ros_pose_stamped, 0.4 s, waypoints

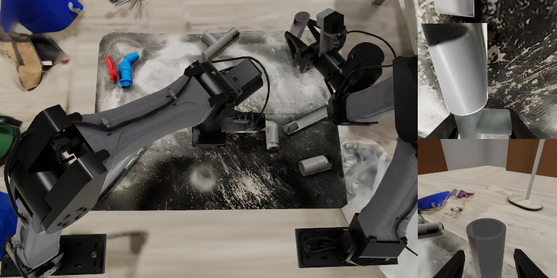R 490 -241 58, 86 49 -12, 49 -87 1, 59. L 260 -21 20, 4 -1 -100, -100 1 -4, 53. Camera 56 -4 712, 26 -2 -97, -3 -100 2
right_pose: {position: {x: 0.4903, y: -0.2412, z: 0.0582}, orientation: {x: -0.723, y: -0.193, z: -0.642, w: 0.167}}
right_gripper: {position: 0.0594}
left_pose: {position: {x: 0.2600, y: -0.0208, z: 0.0200}, orientation: {x: -0.702, y: 0.712, z: -0.016, w: 0.010}}
left_gripper: {position: 0.0527}

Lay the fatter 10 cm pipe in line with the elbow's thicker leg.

right_pose: {position: {x: 0.4992, y: -0.2405, z: 0.0594}, orientation: {x: -0.724, y: -0.190, z: -0.643, w: 0.164}}
right_gripper: {position: 0.0597}
left_gripper: {position: 0.0116}
